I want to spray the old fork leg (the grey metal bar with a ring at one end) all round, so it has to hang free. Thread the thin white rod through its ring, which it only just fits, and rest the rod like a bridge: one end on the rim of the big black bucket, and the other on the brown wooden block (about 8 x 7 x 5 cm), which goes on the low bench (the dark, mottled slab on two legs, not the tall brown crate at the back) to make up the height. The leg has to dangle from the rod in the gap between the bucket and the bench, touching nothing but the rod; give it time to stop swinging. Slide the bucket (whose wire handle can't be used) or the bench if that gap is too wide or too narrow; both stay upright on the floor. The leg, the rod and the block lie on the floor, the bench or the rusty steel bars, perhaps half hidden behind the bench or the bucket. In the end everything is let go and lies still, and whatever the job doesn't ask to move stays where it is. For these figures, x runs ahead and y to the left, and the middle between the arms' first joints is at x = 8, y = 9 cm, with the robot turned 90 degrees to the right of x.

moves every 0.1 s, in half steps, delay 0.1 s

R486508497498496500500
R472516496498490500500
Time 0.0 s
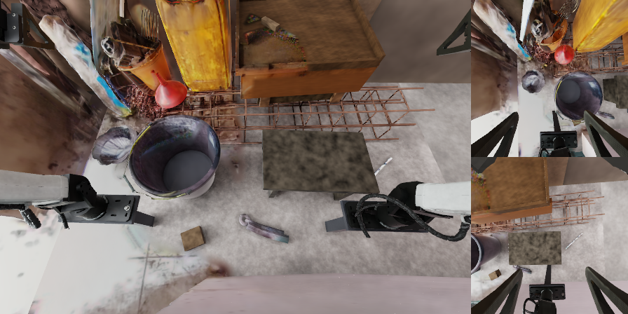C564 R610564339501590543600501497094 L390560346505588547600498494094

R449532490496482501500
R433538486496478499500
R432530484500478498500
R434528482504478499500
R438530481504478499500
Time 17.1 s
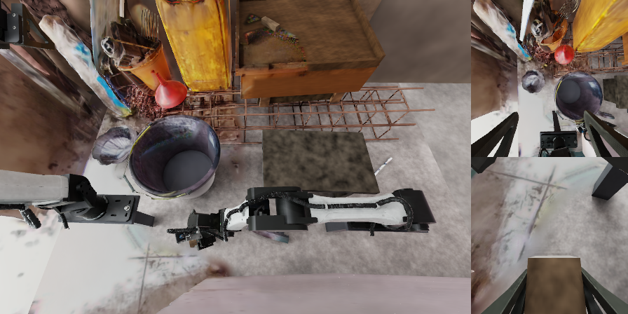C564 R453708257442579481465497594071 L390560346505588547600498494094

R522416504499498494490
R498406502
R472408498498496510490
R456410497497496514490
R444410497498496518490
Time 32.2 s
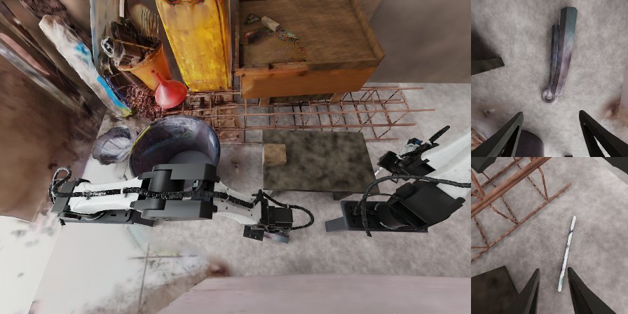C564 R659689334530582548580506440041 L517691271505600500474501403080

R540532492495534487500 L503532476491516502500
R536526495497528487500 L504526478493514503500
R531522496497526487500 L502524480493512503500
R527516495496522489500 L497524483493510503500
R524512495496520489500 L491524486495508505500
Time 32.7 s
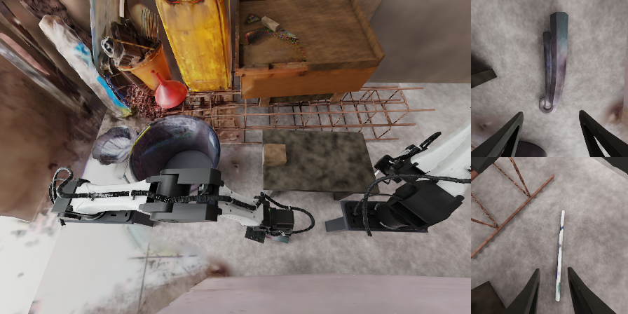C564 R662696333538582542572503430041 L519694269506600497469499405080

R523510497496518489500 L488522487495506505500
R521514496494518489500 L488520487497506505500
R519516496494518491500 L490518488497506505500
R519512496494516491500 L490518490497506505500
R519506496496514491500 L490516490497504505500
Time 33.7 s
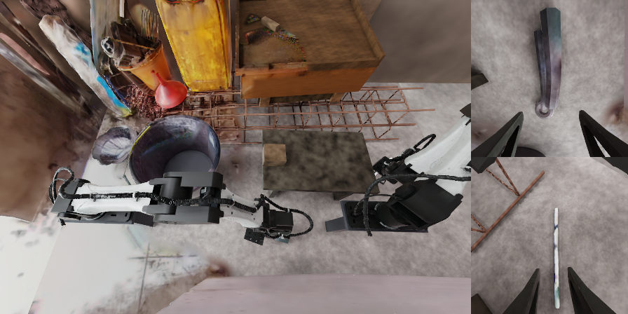C564 R664699332543582538566500425041 L519697268505600495466497406080

R513500498497508493500 L496500501
R508500500497506495500 L496500501
R503502496
R501502496
hold
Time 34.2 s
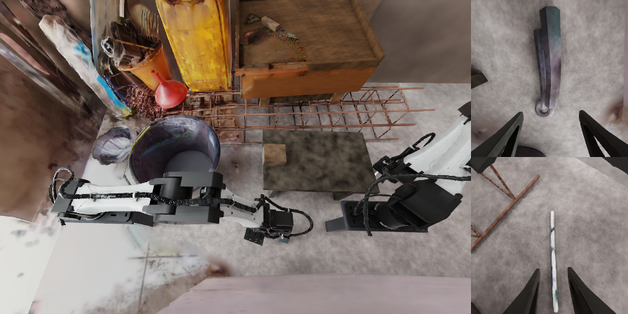C564 R666699332547581535564497423041 L518697268505600495466497406080

hold
hold
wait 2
R507514506 L509514498
R516528511 L515530495
R525550517 L520554492
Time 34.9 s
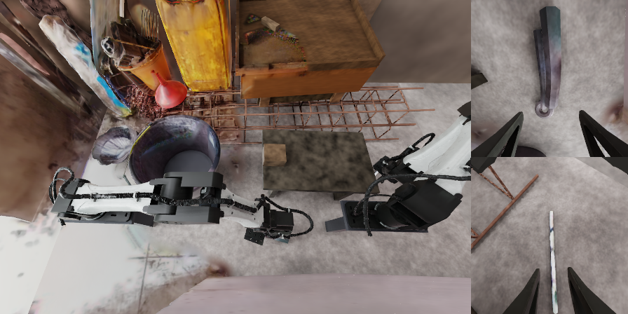C564 R667700333548580536563497423041 L521698267506600495466497406080

R523558515 L510566490
R519562506497500505500 L504564491
R505544495494498507500 L497540493
R500540492494498509500 L499528496
R498536491494498507500 L502522498
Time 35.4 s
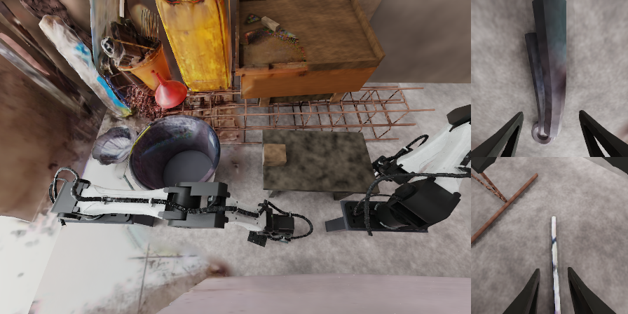C564 R672709337549579537563497423041 L522709266504600495465496406080

R501538494494498507500 L505526497
R498536491494498507500 L498528498
R496528489494498507500 L492524498
R498526489494498507500 L494518499
R498526489494498507500 L498516498
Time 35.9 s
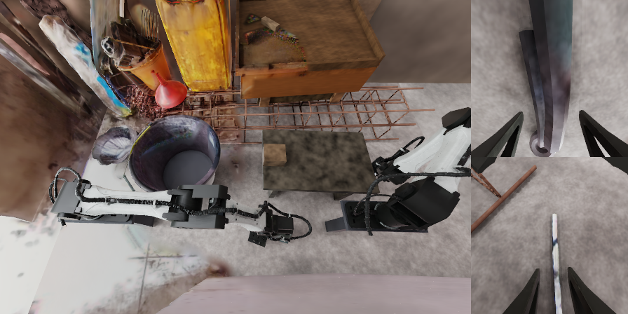C564 R673713338549579537563497423041 L522713266504600495465497406080

R498528489496498507500 L500516498
R496526489496498507500 L498516498
R497524487494498507500 L495516497
R497518487494498507500 L496512497
R496514489496498507500 L498508498
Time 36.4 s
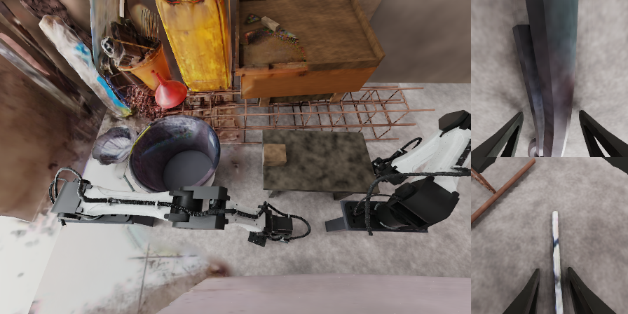C564 R674716339549579537563497423041 L523716266505600495465497406080

R495512487496498507500 L498504498
R495512487496498507500
R495512487496498507500 L498502500
R495512487496498507500
R494510489497498505500
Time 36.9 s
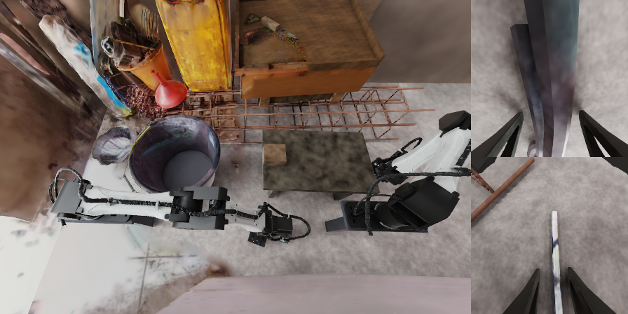C564 R674716338548579537563498423041 L523716266505600495465497406080

R494510491495498503500
R494510491495498503500
R494510491
R493508493
R493508493
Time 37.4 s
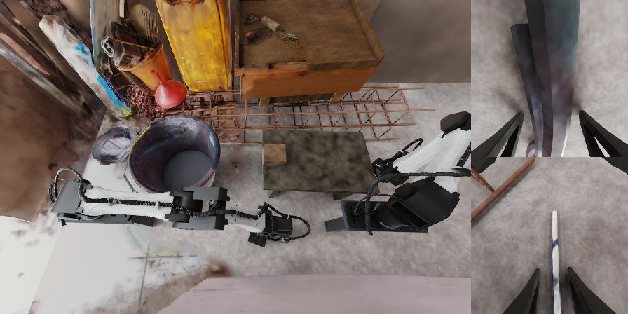C564 R674716338548579538564498423041 L523716266505600495466497406080

R493508493
R492500490 L498502500500502500460
R490492488 L498502500500502500460
R490492488 L498502500500502500469
R491490486 L496502497500502500484
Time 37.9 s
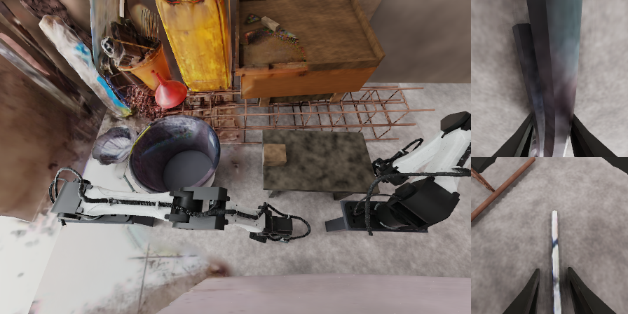C564 R674716338548579538564498423041 L523716266505600495466497406046

R486490481 L498502498500502500484
R487490483 L498502498500502500484
R489496485
R490502490
R492502490
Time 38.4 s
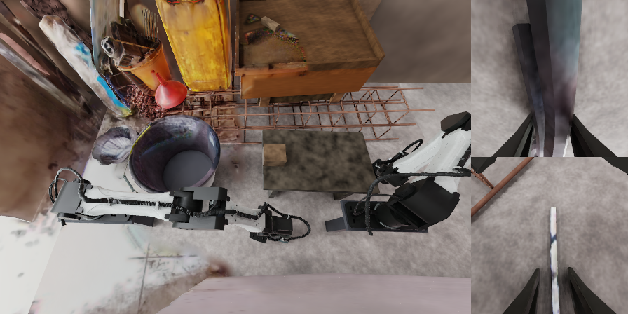C564 R673716337547580537564498423041 L523716266505600495466497406046

R492504490
R492508490
R490508490
R488508487
R486508487
R486508487
R486508487
R486508487
R490508490
R490508490
R493506493498502502460 L498496500
R495506495497502504460 L498490500
R495506493495502503482 L498468500
R495508493495502503489 L496446499
R495506493496502501489 L496448499
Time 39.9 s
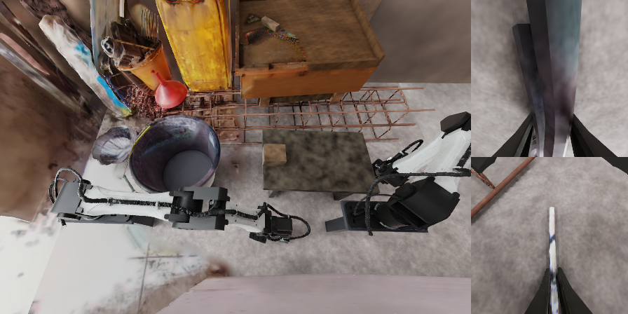C564 R673716337547580538565498424012 L521716266505600495466497406046

R497506493496502501489 L506430499
R497506493 L522416502
R495506493 L526404503
R495506493 L538396504498498491490
R495506493 L551390502498498487490
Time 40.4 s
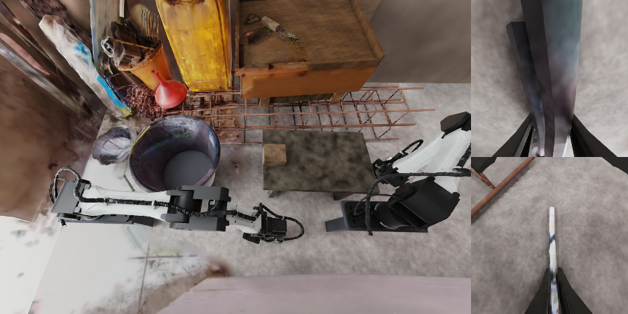C564 R673716337547580538565498424012 L514715266498600496465495406046

R495506493 L563390503499498485490
R495506493 L573386501498498481490
R495506493 L580384500498498479490
R495506493 L582384500498498479490
R495506493 L586382501497498477490
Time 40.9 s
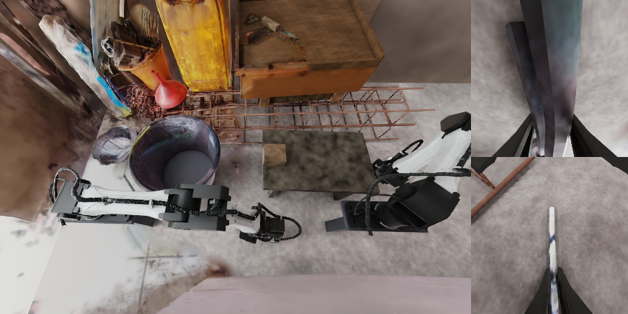C564 R673716337547580538565498424012 L511714266494600496466494406046

R495506493 L584386501497498477490
R495506493 L582384500499498477490
R495506493 L582386500499498477490
R495506493 L582390500499498477490
R495506493 L580394500498498479490
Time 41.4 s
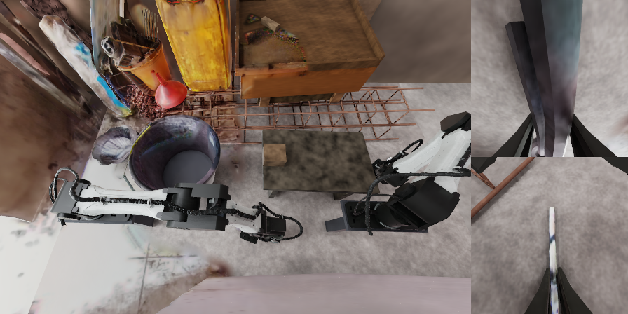C564 R673716337547580538565498424012 L512711266495600496466495406046

R495506493 L579396502498498479490
R495506493 L577398501498498479490
R495506493 L582398500497498477490
R495506493 L582400500497498477490
R495506493 L575412501499498477490
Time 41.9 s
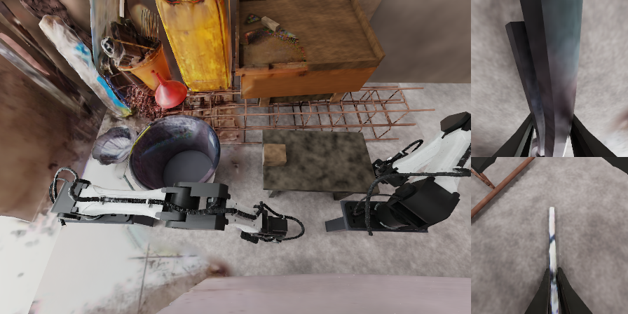C564 R673716337547580538565498424012 L514707266497600496465495406046

R495506493 L559430500497500483490
R495506493 L539454498498500487490
R495506493 L518478500499500494490
R495506493 L506494501
R495506493
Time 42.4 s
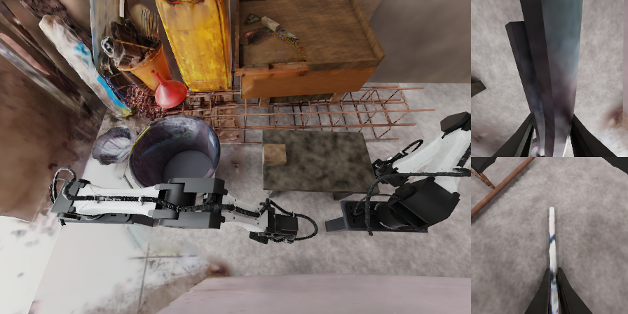C564 R673716337547580538565498424012 L522698265504600495465497406046

R495506493
R495506493
R495506493
R495506493 L497486505496496501490
R495506493 L494472511493492503490
R495506493 L487444522487484505490
R495506493 L490420531483476505490
R495506493 L494410531481474504490
R495500493 L492408531478470506490
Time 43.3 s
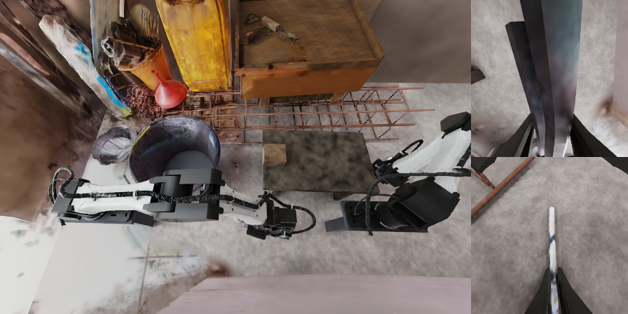C564 R673716337547580538565498424012 L518690270501599489472490404046

R495492493 L483412525476466507490
R495488493 L471428514477470512490
R497464495 L458432514472464515490
R497440495495500503490 L458430516470460516490
R491412494492494509490 L458428518466454518490
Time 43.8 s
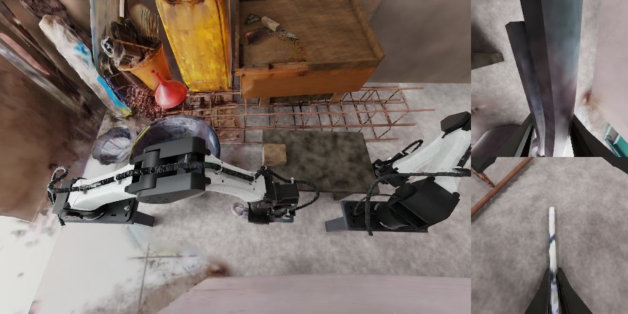C564 R670716334545582536565498424012 L516675276501597478492478403046

R497388505492488509490 L463424519464450517490
R502372519496480507490 L472432515467454514490
R505368527501474506490 L474442505467458514490
R497382524502472509490 L475456495469464514490
R483394515502470511490 L475462491471466514490
